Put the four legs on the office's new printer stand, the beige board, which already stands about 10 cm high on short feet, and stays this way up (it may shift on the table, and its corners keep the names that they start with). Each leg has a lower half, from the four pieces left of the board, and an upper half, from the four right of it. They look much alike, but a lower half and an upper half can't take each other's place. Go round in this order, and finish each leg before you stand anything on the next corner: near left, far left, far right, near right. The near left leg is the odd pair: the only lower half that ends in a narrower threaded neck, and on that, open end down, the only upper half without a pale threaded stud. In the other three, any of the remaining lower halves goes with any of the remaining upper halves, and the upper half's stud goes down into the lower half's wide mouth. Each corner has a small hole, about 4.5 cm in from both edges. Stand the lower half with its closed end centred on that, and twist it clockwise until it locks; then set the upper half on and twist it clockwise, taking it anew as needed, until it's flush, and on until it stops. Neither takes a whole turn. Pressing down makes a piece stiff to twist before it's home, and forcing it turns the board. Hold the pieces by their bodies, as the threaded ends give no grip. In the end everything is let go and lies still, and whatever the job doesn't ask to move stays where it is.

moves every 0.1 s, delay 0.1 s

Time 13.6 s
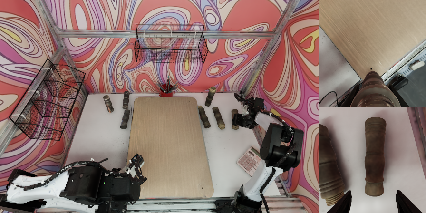C551 R620705390501590544597509478066 L478661294528587540582500443041

L495501505508486496500
L496502504508487496500
L496502505509487496500
L496500507508489497500
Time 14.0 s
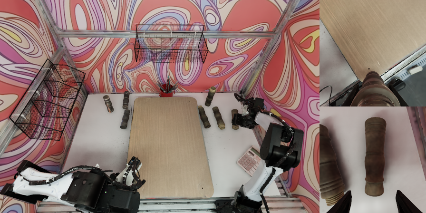C551 R620705390501590544597509478066 L478663291528585544586498449041

L496497510507491498500
L496496511506493499500
L495496511506496500500
L495496510506497500500
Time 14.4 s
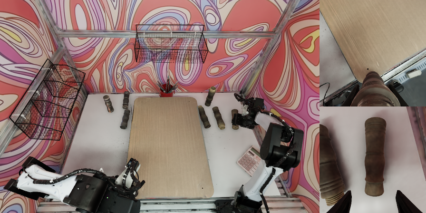C551 R620705390501590544597509478066 L478663291527584546589496454041

L495496510506498501500
L496497508506498501500
L497498506504499501500
L498499503
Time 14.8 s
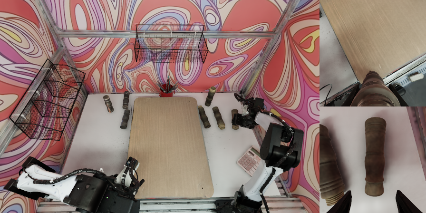C551 R620705390501590544597509478066 L477662293526582551590498456041

hold
hold
hold
hold
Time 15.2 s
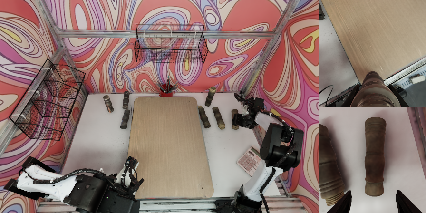C551 R620705390501590544597509478066 L477662294526582552590499456041

hold
L501505499500499499500
L500510499501497498500
L500515499501497498500
L501514500501498497500
L503508500500498496500
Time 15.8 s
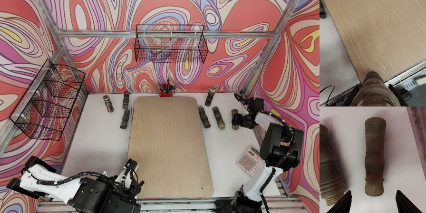C551 R620705390501590544597509478066 L476667294523581554591503458041

L504507498499499496500
L503508497498500497500
L502509497497501499500
L501510495496501499500
